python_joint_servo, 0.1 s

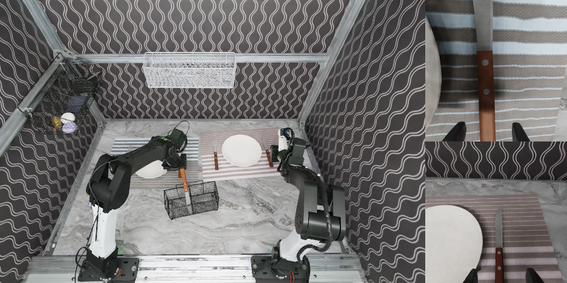R joints -10 94 48 15 -13 -7, 456 -357 128, 87 5 -49, 6 -100 0, 41. L joints -29 121 92 -46 2 -30, 403 86 35, 20 -12 -97, 2 -99 12, 42. Camera -116 -58 888, 62 -1 -78, -1 -100 0
right.servo_j([-0.180, 1.634, 0.845, 0.267, -0.227, -0.119])
right.gripper.move(0.041)
left.servo_j([-0.505, 2.119, 1.601, -0.805, 0.033, -0.516])
left.gripper.move(0.042)

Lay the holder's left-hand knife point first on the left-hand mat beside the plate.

right.gripper.move(0.042)
left.servo_j([-0.504, 1.942, 1.602, -0.807, 0.027, -0.515])
